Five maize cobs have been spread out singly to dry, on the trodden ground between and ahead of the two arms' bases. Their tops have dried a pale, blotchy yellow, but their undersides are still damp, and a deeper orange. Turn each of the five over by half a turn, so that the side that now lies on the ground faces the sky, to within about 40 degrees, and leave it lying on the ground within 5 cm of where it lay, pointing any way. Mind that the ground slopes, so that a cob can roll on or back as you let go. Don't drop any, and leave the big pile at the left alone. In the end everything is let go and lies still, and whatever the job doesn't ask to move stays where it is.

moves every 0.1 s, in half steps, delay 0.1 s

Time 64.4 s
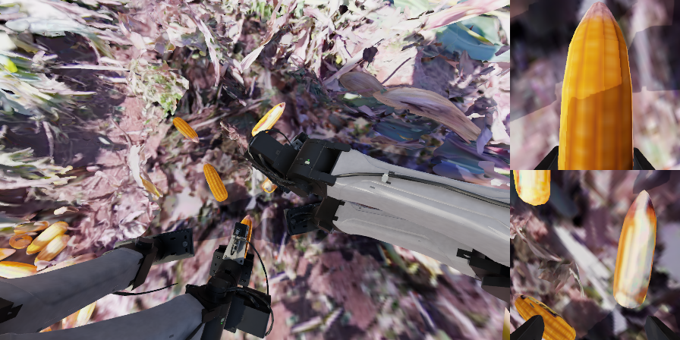C575 R521623285498595532580520443078 L498641225519594528596488474048

R542512497511516461500 L485530503521502520490
R538510500511516465500 L488526505518502516490
R536506505512514468500 L487518511517500511490
R532506508511512470500 L487512516516498508490
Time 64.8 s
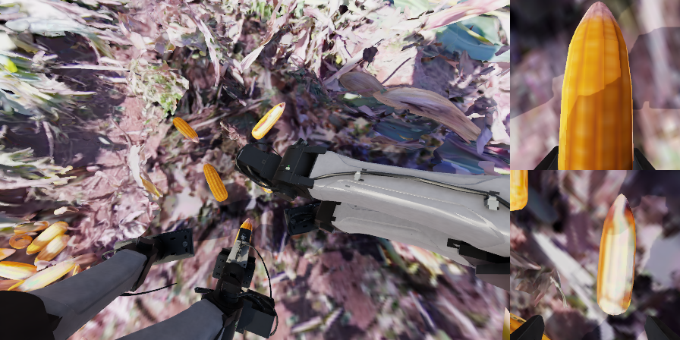C575 R524627283511594532580511441078 L499647223514594530596495471048

R531504510511510470500 L484512517517496507490
R531504510511508470500 L482512518516496508490
R529502509511508470500 L481510519516496508490
R530502507510508472500 L479510523516496508490
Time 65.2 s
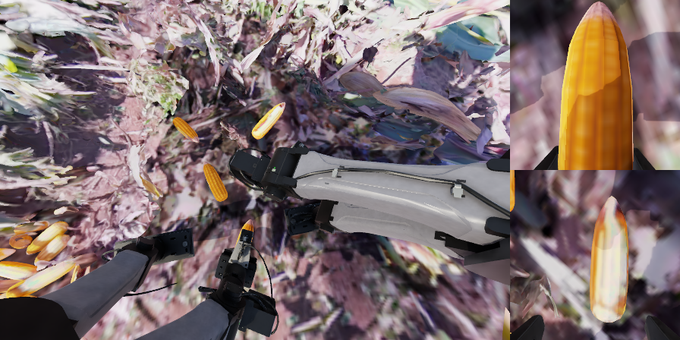C575 R524629282517593532579506439078 L500650222514594530596494471048

R530500507512506472500 L477510522516496508490
R531496510511506474500 L475506523518496509490
R528492510511504479500 L471502525517498511490
R528488510510504481500 L468498526517498511490
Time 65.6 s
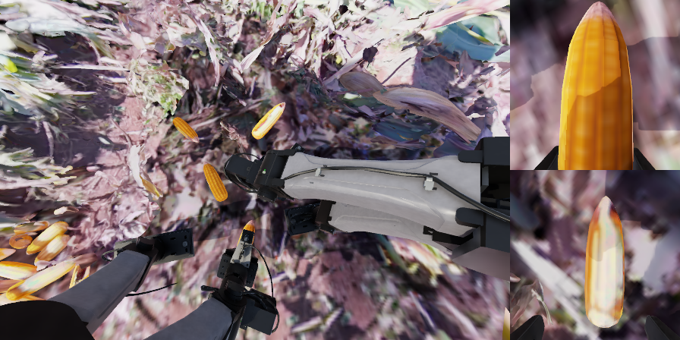C575 R525631282522592532578503437078 L501652221516594529596493471048

R528488510510502481500 L468498526519498512490
R528488510510502481500 L465498527519498512490
R528488510510502481500 L465498527519498512490
R527490509509502482500 L465498527516496513490
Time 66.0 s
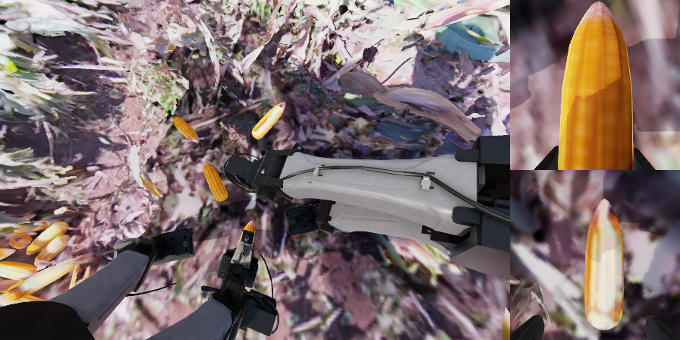C575 R526631282525591533577502437078 L501651221517594531595492471048

R521492507506502485500 L465500524513496514490
R516494504503500490500 L464500522510498515490
R508496502 L469500516509500514490
L477502510506500510490
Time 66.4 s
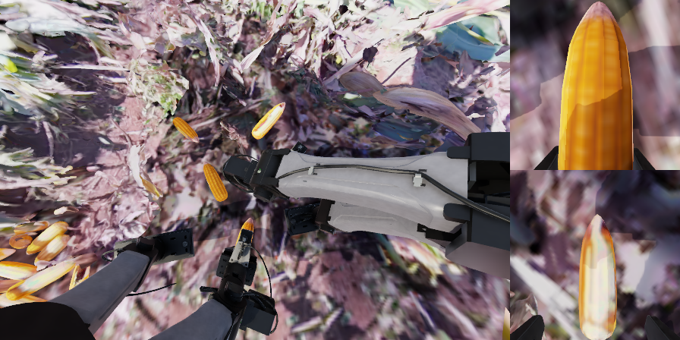C575 R528630283530588536577499436078 L499651224514593535596496472048

L483502507503500508490
L489502503
L496500500
hold
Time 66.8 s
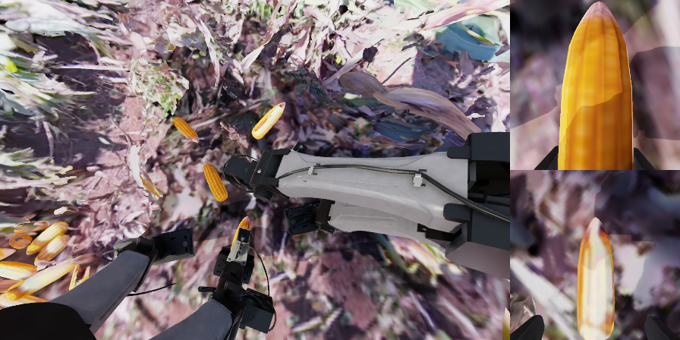C575 R529630283531588536577499436078 L497651225511592537596500472048

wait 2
L501506498
L501510498
L501514498
L504516497
